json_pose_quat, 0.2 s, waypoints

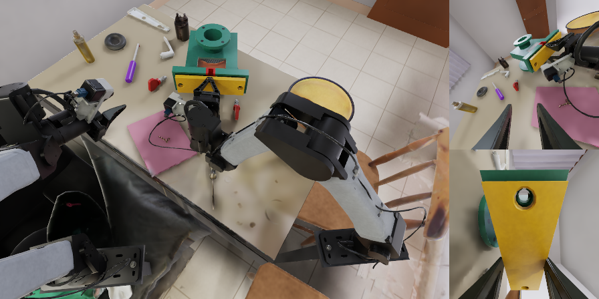R 435 31 98, 99 -16 0, 0 0 100, 60. L 345 257 162, 74 -60 -31, -67 -62 -40, 39. Camera -26 46 605, 46 -7 -89, -8 -100 4
{"right": {"position": [0.435, 0.031, 0.098], "rotation": [0.540, 0.537, 0.458, 0.458], "gripper": 0.060}, "left": {"position": [0.345, 0.257, 0.162], "rotation": [0.071, 0.687, -0.428, 0.583], "gripper": 0.039}}

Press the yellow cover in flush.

{"right": {"position": [0.458, 0.029, 0.095], "rotation": [0.543, 0.532, 0.460, 0.458], "gripper": 0.019}, "left": {"rotation": [0.071, 0.688, -0.427, 0.583], "gripper": 0.040}}
